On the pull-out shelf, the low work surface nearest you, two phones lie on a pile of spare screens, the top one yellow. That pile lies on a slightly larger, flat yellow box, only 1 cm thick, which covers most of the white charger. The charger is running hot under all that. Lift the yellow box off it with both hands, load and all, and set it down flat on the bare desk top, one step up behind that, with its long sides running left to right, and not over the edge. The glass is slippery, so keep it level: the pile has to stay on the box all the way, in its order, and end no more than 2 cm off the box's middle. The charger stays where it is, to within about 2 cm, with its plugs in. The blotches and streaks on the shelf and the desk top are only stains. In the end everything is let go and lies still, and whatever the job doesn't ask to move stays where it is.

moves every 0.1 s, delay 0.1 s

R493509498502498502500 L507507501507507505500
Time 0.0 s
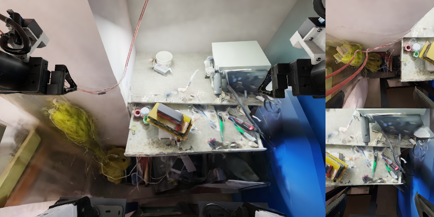C556 R570563305502587549600498499092 L432563312504589545600497496092

R485518496504497503500 L514514502513515510500
R470532491507494506500 L525524499522527517500
R458538488511491509500 L533527497530536523500
R452543484512490512500 L537532495532541528500
R451546484511490513500 L538536495531543531500
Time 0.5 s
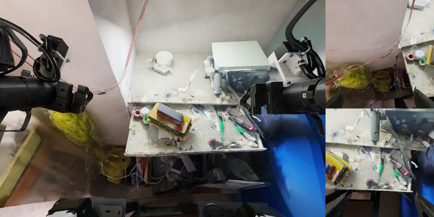C556 R561578304493581559600503508092 L441573315507568573592524469092

R451548484510490513500 L539539497531544533500
R451549485509490513500 L542541497531545533500
R452549484509490513500 L545541496532546533500
R454549484509491513500 L548541495532548534500
R455550484508492513500 L550542494533549534500
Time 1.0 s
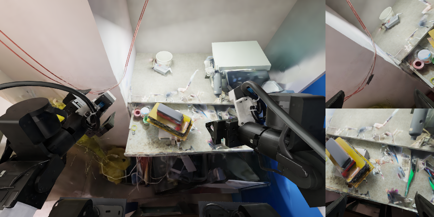C556 R543597300474568569596513524092 L453587316526537589556570455092

R456551484508492513500 L551542493533549534500
R461550485506493511500 L551549490532549534500
R466549486505495509500 L550551488532548534500
R476538490504498507500 L548550486531547533500
R484534491501500504500 L546544485533547531500
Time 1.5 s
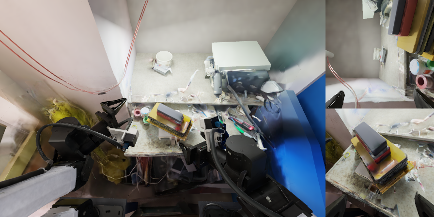C556 R523616296452549573587523543092 L471605318565516575498598480092

R495522495 L533522487527535521500
R501512497498503500500 L520500492522523511500
R503504500 L512490493515513505500
L509492496509509502500
L507493498506506501500
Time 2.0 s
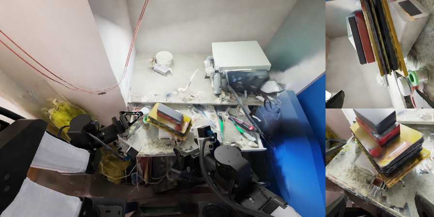C556 R520624294451549572587526542092 L478615315582518555474596506092

L506493499504505500500
L504495500503504500500
L503497500
L502499500
hold
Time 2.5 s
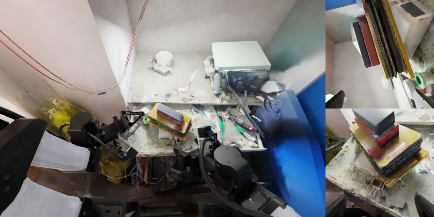C556 R520624294452549573588525541092 L480613314584516552475596512092

hold
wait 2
L506505500496500498500
L513509499492502497500
L515514501487503495500
L512515505485502494500
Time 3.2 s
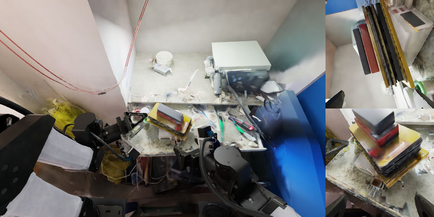C556 R520624294452549573588525541092 L483615314586516548476597510092

L507511506488500495500
L507507505488500495500
L508504505489501496500
L507503505490501496500
L506503503492500497500
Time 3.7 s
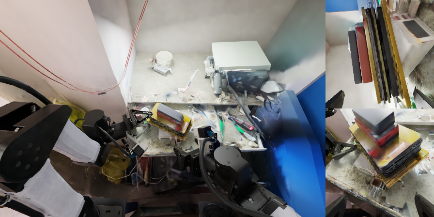C556 R520624294452548573588525541092 L487618316589517543482598498092

L507504501493499498500
L508503502494499499500
L506502504496498499500
L503502506497497499500
L502503505496497500500
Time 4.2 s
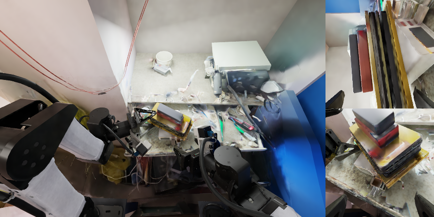C556 R520623294452548573588525541092 L491618316590517540483598496092

L501502505497497500500
L499502504497497500500
L498502503497497500500
L498502503497497500500
L498502503497497500500
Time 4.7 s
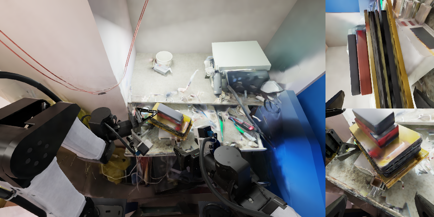C556 R520623294452548573588525541092 L491618317590517540483598495092

L498501502497498500500
hold
hold
L500497501
L500497501
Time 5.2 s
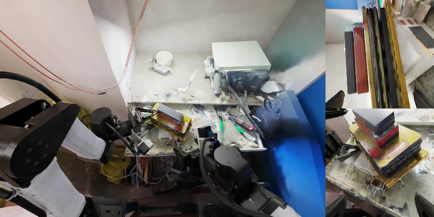C556 R520623294452548573588525541092 L491619317589519541483598491092

L500497501
L500497500
L500497500
L500498500
hold
hold
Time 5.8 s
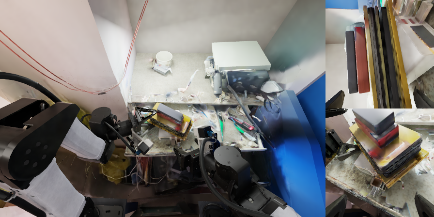C556 R520623294452548573588525541092 L491619317589519542483598492092

hold
L500496501
L501492502
L501489502
L501488502
L501490499
L502489498504499499500
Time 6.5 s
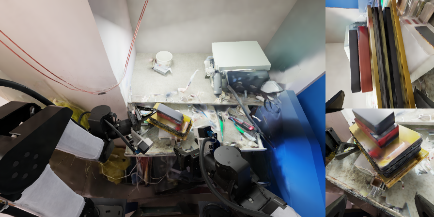C556 R520623294452548573588525541092 L491617317589520541483598489092

L502492493503498499500
L502495487
L503498480501498500500
L503499478500497500500
L503499478500497500500
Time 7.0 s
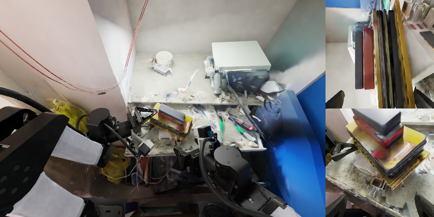C556 R520623294452548573588525541092 L492615314588519544483598491092

L503499481500496500500
L501500487500497499500
L501501489500497499500
L501502489
L501504490
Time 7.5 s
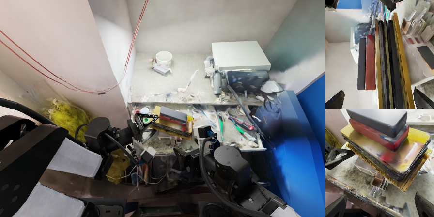C556 R520623294452548573588525541092 L493614309586518547484598492092

L500506492
L500507494
L500509494499499500500
L500514494497499501500
L500515494497499501500
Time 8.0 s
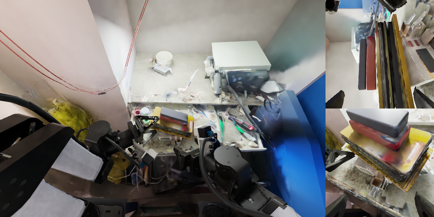C556 R520623294452548573588525541092 L493615308586517549485599494092

L500516494497500501500
L500513494497500501500
L500510494497500501500
L499507495
L499507494
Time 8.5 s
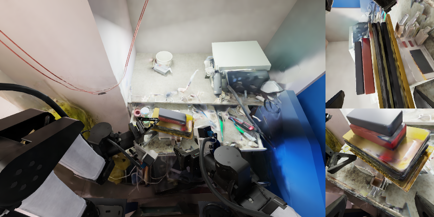C556 R520623294452548573588525541092 L493617308585517549484598493092

L500507494
L500507494
L500507496
L499507497
L499505498
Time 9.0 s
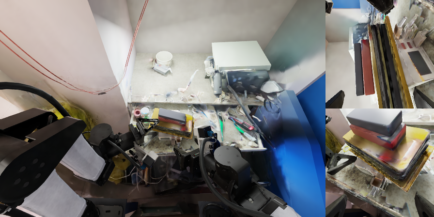C556 R520623294452548573588525541092 L493617307585518549484598493092

L499503498
hold
hold
hold
hold
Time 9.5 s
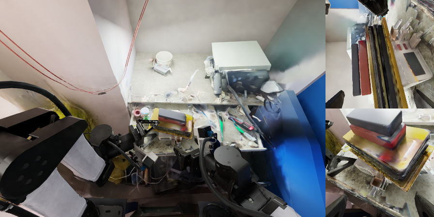C556 R520623294452548573588525541092 L493618306585519549484598491092

hold
R503502504500498500500 L495502503501499502494
R507505507500496501500 L490505506502498504494
R508512513499493502500 L486508508503497508485
R507520513497490501500 L484508509506496510487
R502520505496490500500 L489499508509498507494
R495515502497489501500 L491496512511498507491
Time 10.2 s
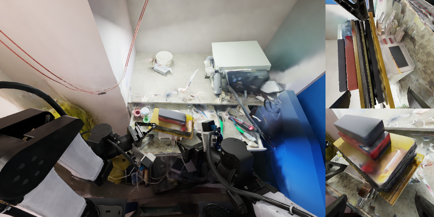C556 R524628300448548571585528544092 L490623307582526551477597489074

R491506507501490503500 L492498515509497507492
R494507506500493502500 L493496515509497506500
R495503507501496502500 L496492519510498504500
R495497511503498503500 L498491520509498502500
R496499512502499503500 L499492521508498502500
